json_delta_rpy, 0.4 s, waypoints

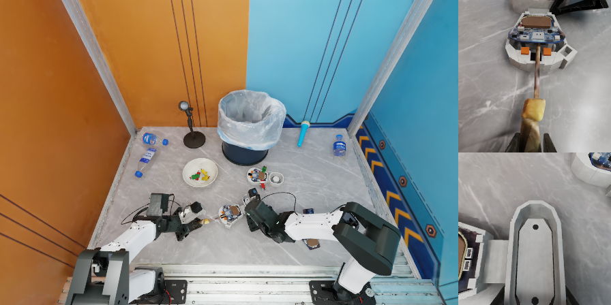R 272 -34 19, 62 23 -75, 37 -93 2, 42. L 219 181 41, 29 -69 -66, -91 -41 4, 19. Camera -123 51 882, 63 1 -77, 1 -100 -1

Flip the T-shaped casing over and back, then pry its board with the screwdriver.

{"right": {"position": {"x": -11.8, "y": -18.9, "z": -19.9}, "rotation": {"roll": -5.0, "pitch": 3.0, "yaw": -0.1}, "grip": 0.00}, "left": {"position": {"x": 2.4, "y": 0.2, "z": -15.1}, "rotation": {"roll": -8.6, "pitch": -5.6, "yaw": -0.7}, "grip": 0.00}}
